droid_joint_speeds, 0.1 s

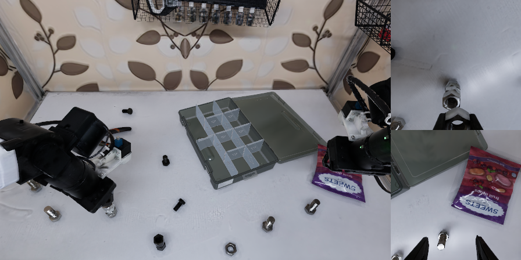R joints -8 74 58 -50 1 0, 296 -345 142, 40 -6 -91, -14 -99 0, 50. L joints -26 82 57 -54 1 8, 252 181 92, 16 -10 -98, -56 -83 -1, 23. Camera 10 -13 571, 68 -2 -74, -3 -100 0

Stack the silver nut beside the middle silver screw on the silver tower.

[0.00, 0.00, 0.00, 0.00, 0.00, 0.00, 0.47, 0.01, 0.00, -0.02, 0.01, 0.00, -0.02, 0.88]
